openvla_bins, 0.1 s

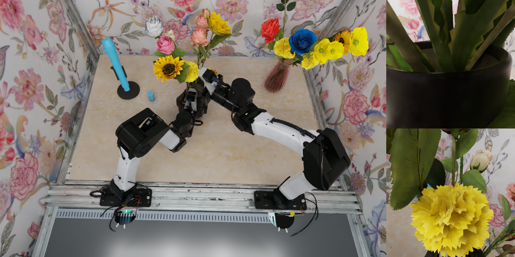R 3 -175 767, -80 -55 24, 59 -80 9, 30. L 9 -148 938, 22 -90 39, 97 21 -8, 83. Camera 907, 1 -46 -89

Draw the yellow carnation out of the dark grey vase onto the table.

126 126 128 129 128 128 80 128 128 128 128 128 128 114
